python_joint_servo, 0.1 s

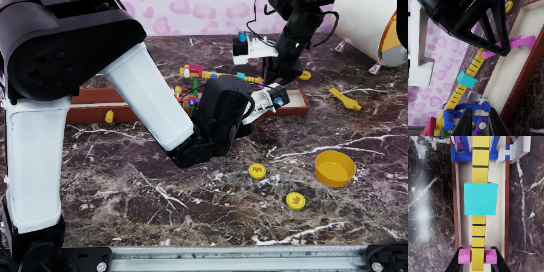R joints 21 124 100 -59 -19 -67, 394 -88 65, -2 34 -94, 100 -1 -2, 26. L joints -58 111 41 49 -40 48, 330 -12 86, 92 -26 -29, -37 -39 -84, 20. Camera -219 45 540, 70 1 -72, 0 -100 -2
right.servo_j([0.371, 2.168, 1.747, -1.021, -0.329, -1.164])
right.gripper.move(0.026)
left.servo_j([-1.009, 1.939, 0.722, 0.854, -0.691, 0.833])
left.gripper.move(0.020)

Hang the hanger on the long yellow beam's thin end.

right.servo_j([0.340, 2.127, 1.711, -0.983, -0.416, -1.202])
right.gripper.move(0.020)
left.gripper.move(0.019)
